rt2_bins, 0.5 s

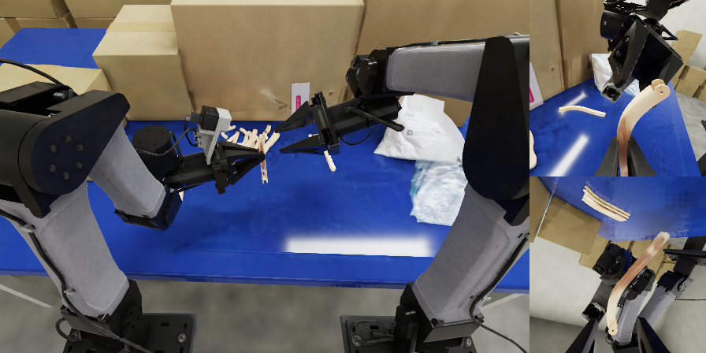R 302 -25 177, -12 93 -34, -88 -26 -40, 37. L 293 25 140, 30 -95 -1, -93 -29 23, 9. Camera -75 3 562, 60 1 -80, 1 -100 -1

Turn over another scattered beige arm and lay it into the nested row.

0 139 112 118 91 93 158 149 132 151 120 162 175 168 255
